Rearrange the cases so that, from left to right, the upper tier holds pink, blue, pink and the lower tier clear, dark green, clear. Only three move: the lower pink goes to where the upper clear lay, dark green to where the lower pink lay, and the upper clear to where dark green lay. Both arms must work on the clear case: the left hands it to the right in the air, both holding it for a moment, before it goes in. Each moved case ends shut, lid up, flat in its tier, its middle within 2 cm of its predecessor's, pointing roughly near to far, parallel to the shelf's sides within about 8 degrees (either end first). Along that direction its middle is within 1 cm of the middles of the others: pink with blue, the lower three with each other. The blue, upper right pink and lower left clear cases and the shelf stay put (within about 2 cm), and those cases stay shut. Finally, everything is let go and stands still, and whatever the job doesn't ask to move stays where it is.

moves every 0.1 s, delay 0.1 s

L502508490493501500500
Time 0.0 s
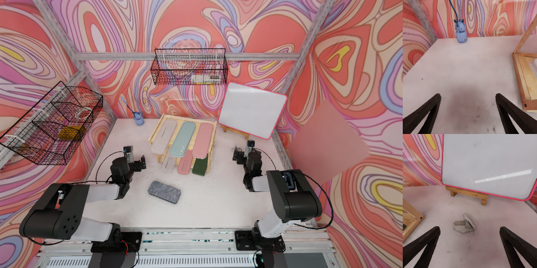C551 R559675371504533594600501495093 L406677360488540591599508509093

L505517479485501499500
L511506469483503499500
L515491463484504498500
L521476459486505498500
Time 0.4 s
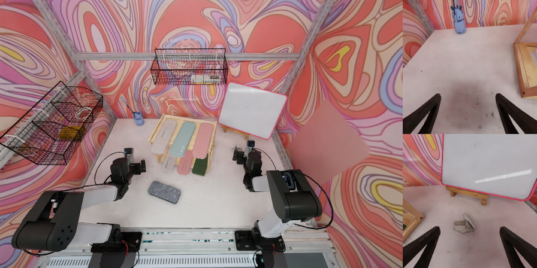C551 R559675371504533594600501495093 L408679355489550586599509507093

L522471458486505498500
L522467456486506498500
L520464454486505499500
L518462452486504500500
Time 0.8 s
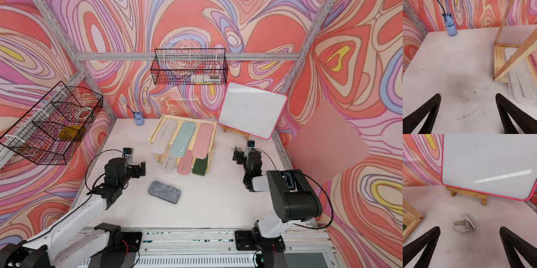C551 R559675371504533594600501495093 L416665344498555583600506498093

L518460452487504500500
L517458458489503500494
L517457463491502500494
L522456475492503500494
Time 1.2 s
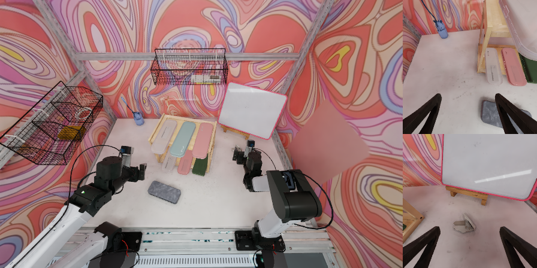C551 R559675371504533594600501495093 L426648333508560579599503488090

L526455484494503500500
L528460495495502500500
L529468502495502501500
L524477505496500501500
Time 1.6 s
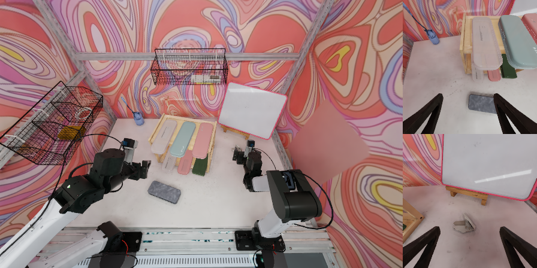C551 R559675371504533594600501495093 L439631330516564575598501478086

L519481507497499501500
L509484504
L507486505
L506489505500498500500
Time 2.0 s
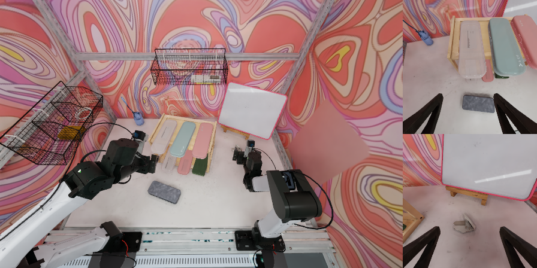C551 R559675371504533594600501495093 L445628332517567572597500477086

L505489504
L505489505
L505489504
L505490504
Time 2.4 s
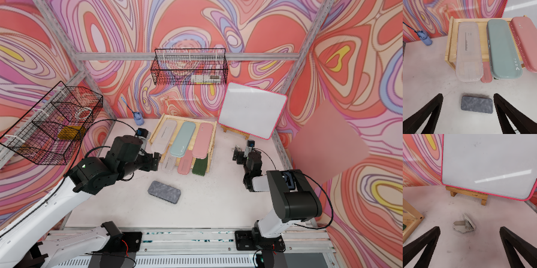C551 R559675371504533594600501495093 L448627333517568571597500477086

L505490505
L504490505
L505489506501499500500
L505489506
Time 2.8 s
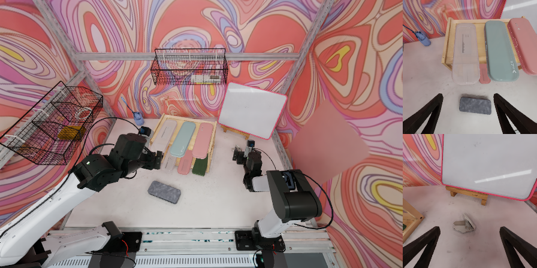C551 R559675371504533594600501495093 L450627335517568571597500477086

L503490504
L500492502
L499492500
L499492500
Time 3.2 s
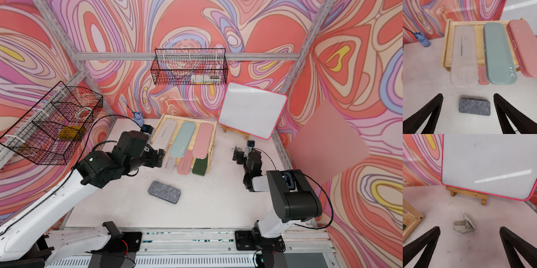C551 R559675371504533594600501495093 L451626336516569571597501477086

L499492500
L499492500
L499493500
L499496500
L499498500
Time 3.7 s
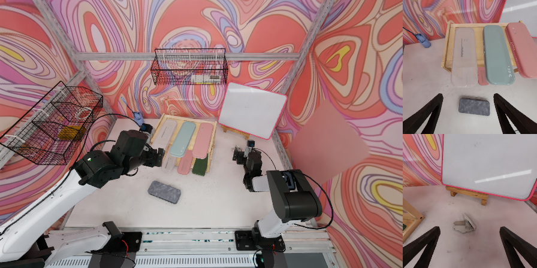C551 R559675371504533594600501495093 L451625336517568571597500477086

hold
hold
hold
hold
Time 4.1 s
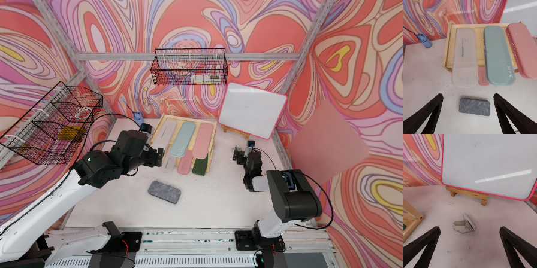C551 R559675371504533594600501495093 L451624336516568572597501478086

hold
L503501509503501498500
L506502518505502496500
L504512526504501497500
L501522527502500498500
L501522521
L504521517500502499500
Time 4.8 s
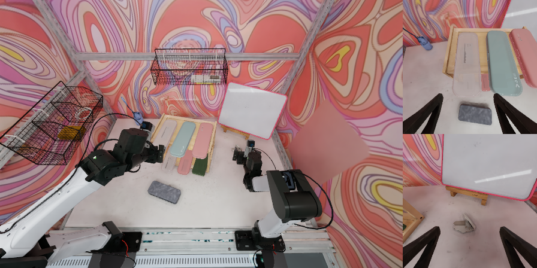C551 R559675371504533594600501495093 L451627342515566574598500480086

L505516515500502499500
L505514512
L504515511
L504515510
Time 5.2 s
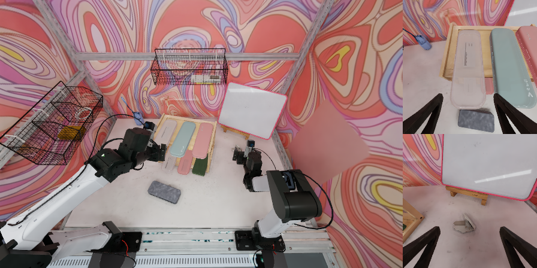C551 R559675371504533594600501495093 L451631345515566574598500480086

L503513509
L503514509
L503514508
L502516507498502500500
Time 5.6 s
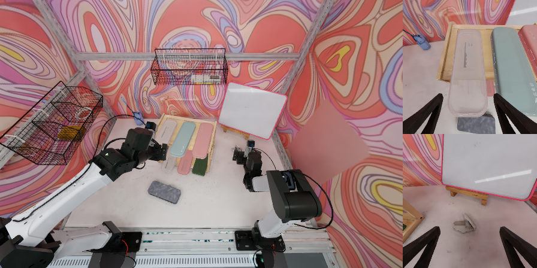C551 R559675371504533594600501495093 L451633347515566574598500480086

L502516507
L502515506
L502512504
L502510503
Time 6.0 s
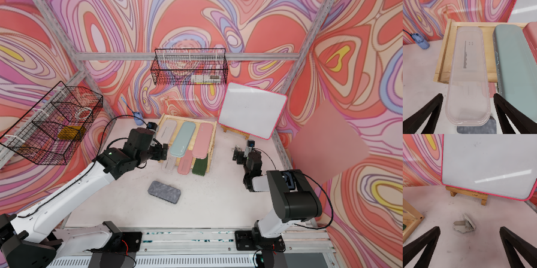C551 R559675371504533594600501495093 L451635349515566573598500481086

L502509503
L501509502
L501509502
L501508501
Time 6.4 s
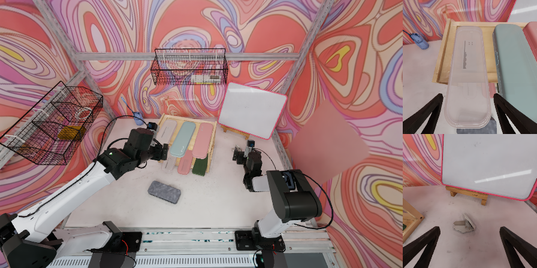C551 R559675371504533594600501495093 L451636349515566573598500480086

L502504501
hold
hold
hold
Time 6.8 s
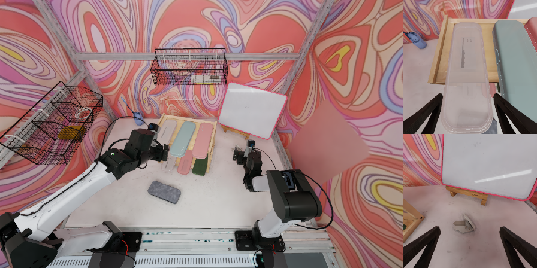C551 R559675371504533594600501495093 L452638349517567572598499478086

hold
hold
R493505495495495500500 L499500500500500501460
R486511490491490500500 L499500500500500501460
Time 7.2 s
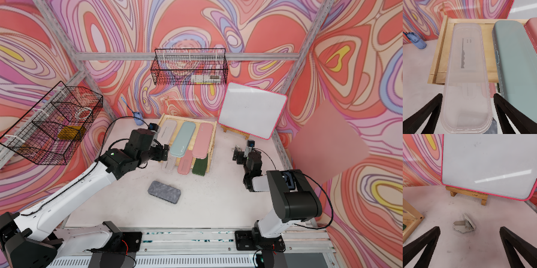C551 R559675371504533594600501496093 L452638349517567573598499478077

R478505484488483500500 L499500500500500501460
R473495479488478500500 L499500500500499501460
R469484476489475500500 L502495497498503501460
R468479475489473500500 L504490494497506502490
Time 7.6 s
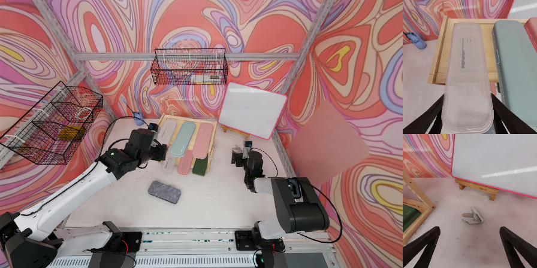C551 R553674366491542590600502510093 L452638349517567573598499478069

R467477474490472499500 L505481491498514502490
R468476472490472499500 L505473488500520501490
R468477469490472498500 L505470485501524499490
R469477467490472498500 L506467480503526497490
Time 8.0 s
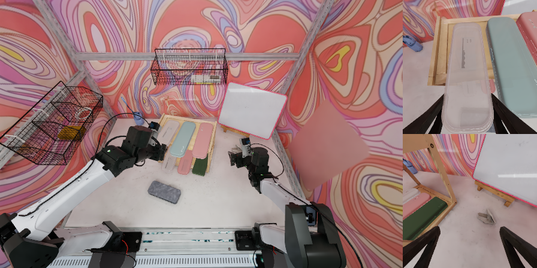C551 R545664360469546583594502534093 L452636348522570568595501468069

R477486473491478498500 L508469481504521496490
R478485472492479498500 L511471479504522496490
R477483470492478498500 L514474478504524497490
R481482474494481499500 L512477481503520497490
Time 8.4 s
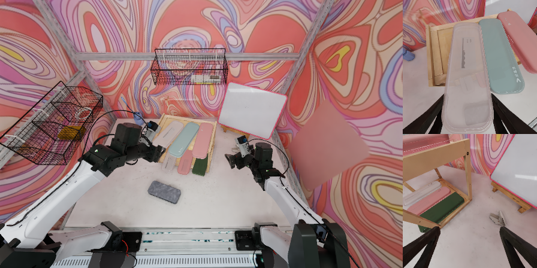C551 R539657354454552572585503553093 L453631344535569563587501451069

R479475473496480499500 L515478477503523497490
R477474469496478499500 L517480474502525497490
R481479472496481499500 L514481477502521497490
R479475470497480499500 L512481476502522497490
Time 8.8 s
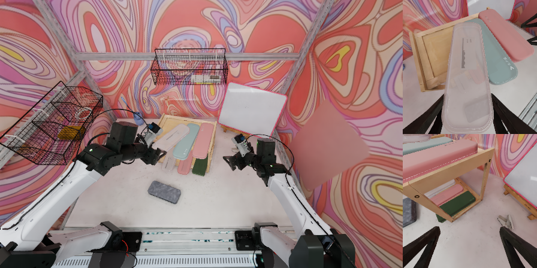C551 R534650349444555561575503566093 L455629340547569555576500435069

R477475465496477498500 L513481475503523496490
R479478469496480499500 L511481477503520496490
R478475467496479499500 L512481476503522496490
R478478463495477499500 L513480474503524496490
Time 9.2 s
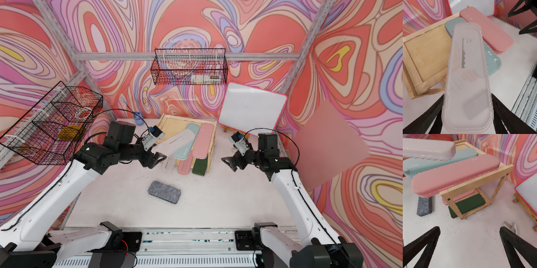C551 R530641343436557551563502578093 L458629335556570545564499423069

R480481467495480499500 L511481477503520496490
R480480466495479499500 L512484476502522496490
R479480462494477499500 L513488475501523496490
R482482467495481499500 L511488478501520496490
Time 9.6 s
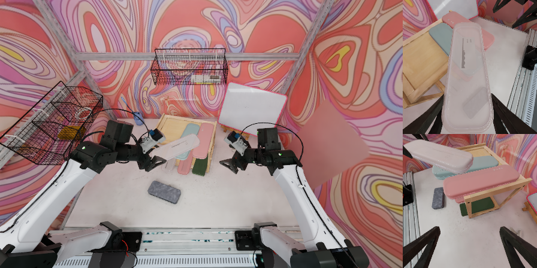C551 R525634336429560538548501588093 L459627330564569535548500413069

R481479464495479499500 L512489477501521496490
R481478461494478499500 L512489476500522496490
R484481466495481500500 L511488480500519496490
R485482467495482500500 L510488481500517496490
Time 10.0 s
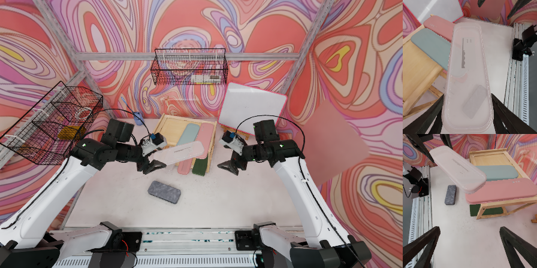C551 R520626330426562524531500595093 L462626326569568524532500405069

R486484467495483500500 L508489482500515496490
R485481470495483500500 L508489482500514496490
R488485474496486501500 L507489485499511496490
R490487478496489501500 L507490485499510496490
